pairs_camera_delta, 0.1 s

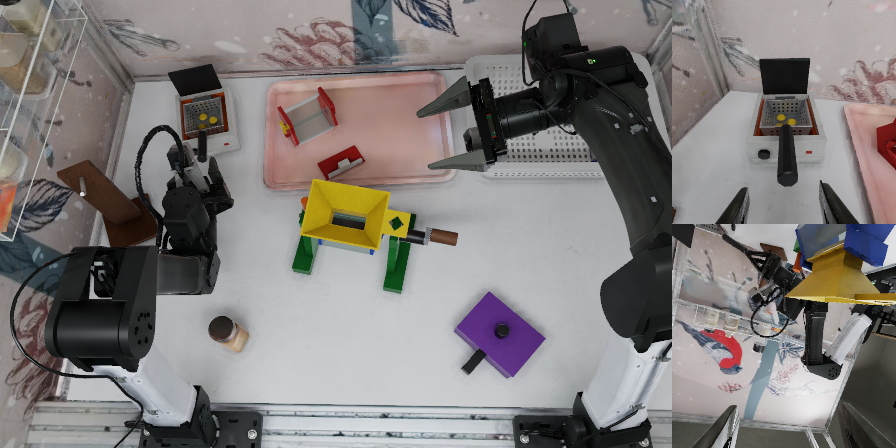R 131 -117 684, -93 22 29, 20 97 -10, 70. L -254 -106 939, -16 -77 62, 98 -21 0, 48. Camera 905, -8 -40 -91

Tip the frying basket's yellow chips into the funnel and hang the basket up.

R: position x=+0 y=+0 z=+0 rotation rx=+0.0 ry=+0.1 rz=+0.0 grip=+1 | L: position x=+2 y=-1 z=+5 rotation rx=-0.5 ry=+0.5 rz=+0.2 grip=+1
